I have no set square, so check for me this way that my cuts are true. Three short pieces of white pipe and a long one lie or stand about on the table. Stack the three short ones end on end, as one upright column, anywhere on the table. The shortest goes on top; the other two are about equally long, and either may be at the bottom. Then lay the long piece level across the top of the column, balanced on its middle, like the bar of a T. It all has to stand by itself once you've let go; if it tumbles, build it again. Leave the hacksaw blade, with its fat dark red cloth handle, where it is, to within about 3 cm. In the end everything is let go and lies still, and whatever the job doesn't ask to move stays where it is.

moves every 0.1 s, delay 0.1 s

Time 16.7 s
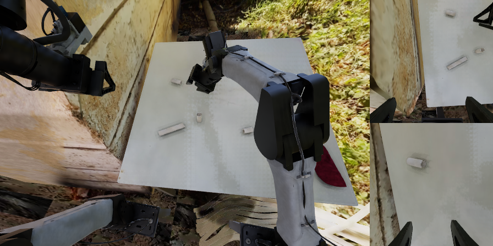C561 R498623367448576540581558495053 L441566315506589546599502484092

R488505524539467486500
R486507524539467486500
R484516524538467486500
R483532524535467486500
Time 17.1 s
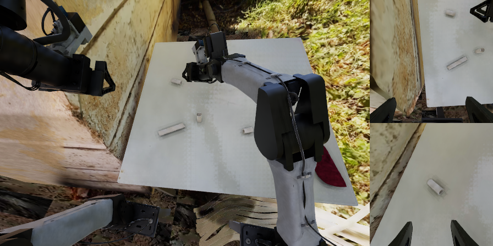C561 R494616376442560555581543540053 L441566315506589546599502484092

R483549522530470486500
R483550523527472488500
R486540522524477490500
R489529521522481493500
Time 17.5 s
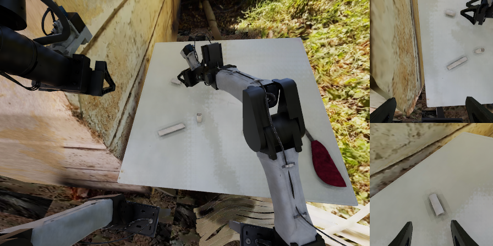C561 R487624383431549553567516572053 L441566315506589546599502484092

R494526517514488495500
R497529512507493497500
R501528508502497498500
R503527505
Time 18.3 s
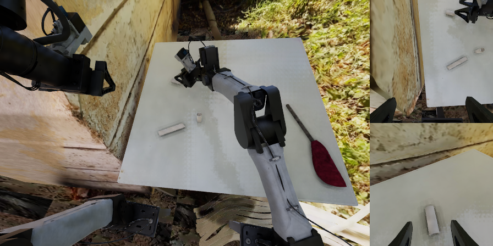C561 R483628388425543551556500583053 L441566315506589546599502484092

R505517502
R504507501
R501498501
R499495501
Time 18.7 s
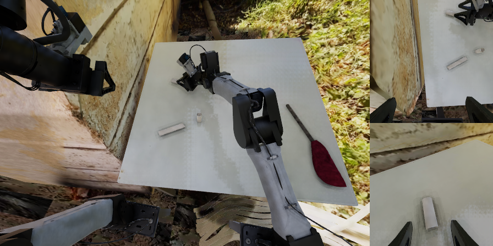C561 R484634388426545550557501582053 L441566315506589546599502484092

R499495501
R499497500
hold
hold
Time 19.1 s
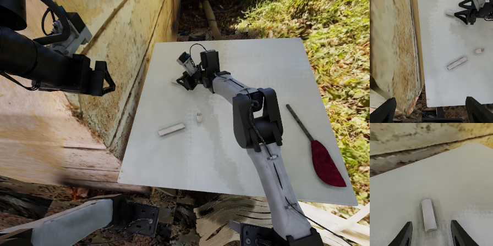C561 R484633389426544551557501582053 L441566315506589546599502484092

hold
R495502500
R491504500
R487511503
R484521505
R486528504
R486529501497502499500
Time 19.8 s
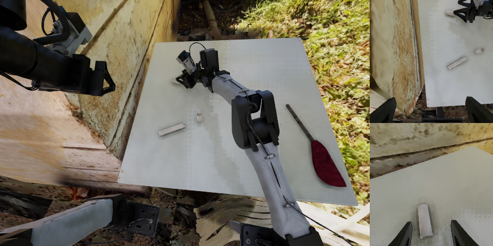C561 R483633391425542552557499582053 L441566315506589546599502484092

R487521500498502499500
R488511501
R490506502
R492506502
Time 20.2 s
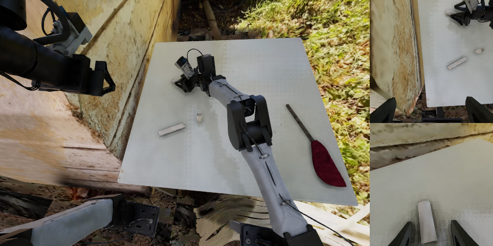C561 R481638392426543552557499582053 L441566315506589546599502484092

R493509500
R494510499497502500500
R494510498497502500500
R494509498497501500500
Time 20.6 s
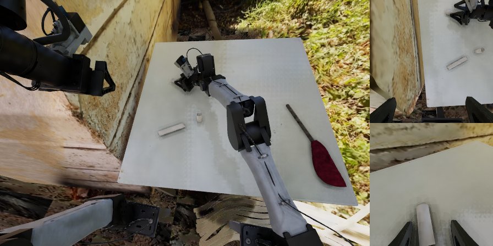C561 R481638392426542552557499582053 L441566315506589546599502484092

R494509498
R494508498
R496505499
R498501500
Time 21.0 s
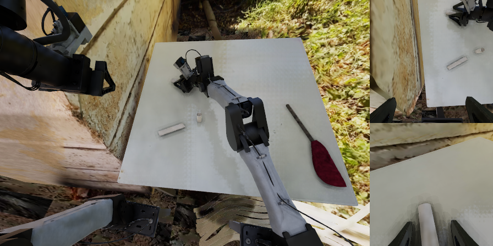C561 R479641391426544551557501582053 L441566315506589546599502484092

R501498501
R502498501
R501499501
R501499501
R501499501
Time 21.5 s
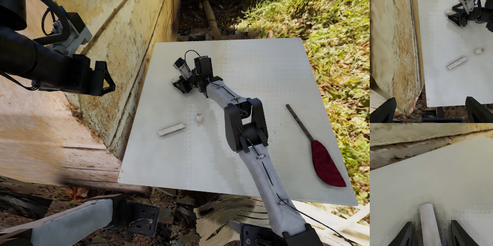C561 R479641392426544551557501582053 L441566315506589546599502484092

hold
hold
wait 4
R500501499500500500460
R500501499500500500460
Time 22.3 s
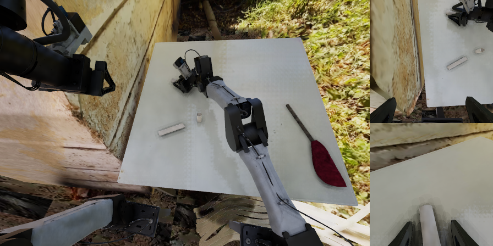C561 R479640392426544551557501582032 L441566315506589546599502484092

R501501499500500500480
R501501499500500500495
R500501499500500500495
R500502498499500499495
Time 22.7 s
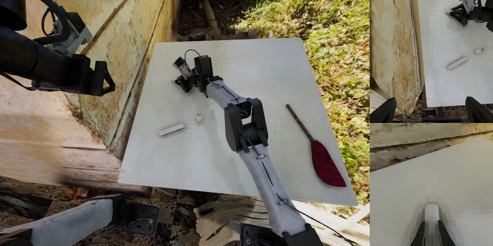C561 R479640392426543552557501582017 L441566315506589546599502484092

R501492498499500498505
R502482497499499497500
R506470487500494489500
R510459479502490481500
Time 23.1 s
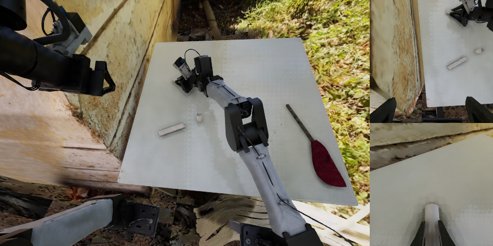C561 R479640390427547549557502582017 L441566315506589546599502484092

R514452470506484473500
R516446468511479469500
R518444466516475466500
R518442467520472466500
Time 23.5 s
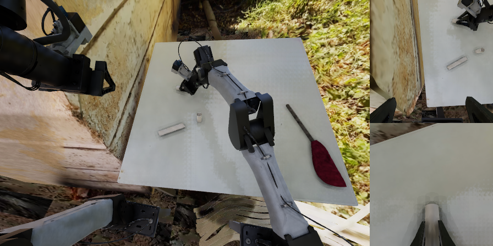C561 R486638375438573529544502590017 L441566315506589546599502484092

R517443465520469464500
R517446462518468463500
R519453466516468462500
R521457467515469461500
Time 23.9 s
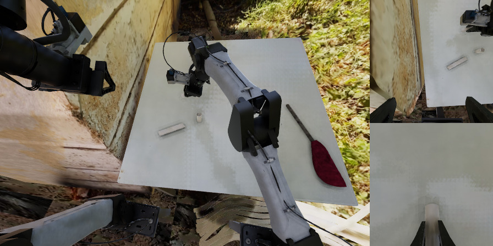C561 R493631357466593514507488599017 L441566315506589546599502484092

R523458472514469460500
R525457471512469459500
R523456474511469458500
R521453478511470458500
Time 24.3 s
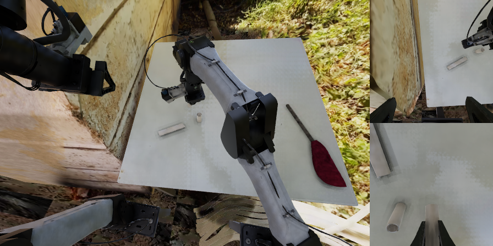C561 R498627345498600509474490596017 L441566315506589546599502484092

R518457482511475466500
R516463487512480474500
R517472486509486481500
R516479487507490486500
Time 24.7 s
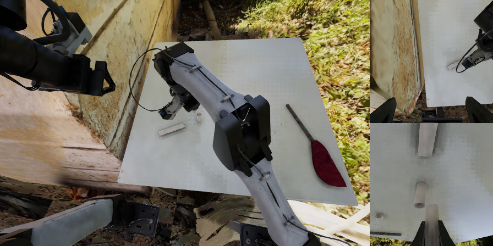C561 R501623336528595516448501585017 L441566315506589546599502484092

R512486492506494492500
R508489496505496496500
R503485498505497498500
R500480500505497499500
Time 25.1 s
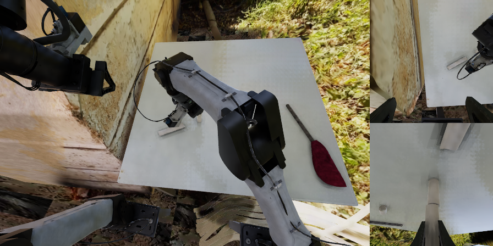C561 R505625333536591520444504583017 L441566315506589546599502484092

R499480500504498500500
R499480500504498501500
R499479500504498501500
R499479500504498501500
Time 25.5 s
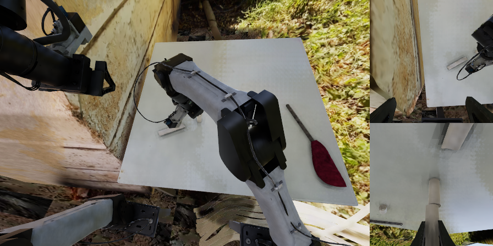C561 R505625333537591520444504583017 L441566315506589546599502484092

R499481501503498501500
R500487501
R500495501
R500498501
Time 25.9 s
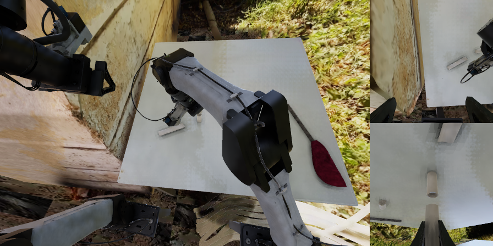C561 R504621333535591524443501582017 L441566315506589546599502484092

R500498501
R499498501
R499498502
R499499502
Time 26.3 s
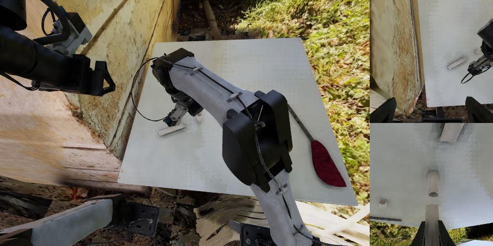C561 R505620333535591523442501582017 L441566315506589546599502484092

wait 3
R499503500
R498505500
R498507499
R498510499
R498512499
R499514497
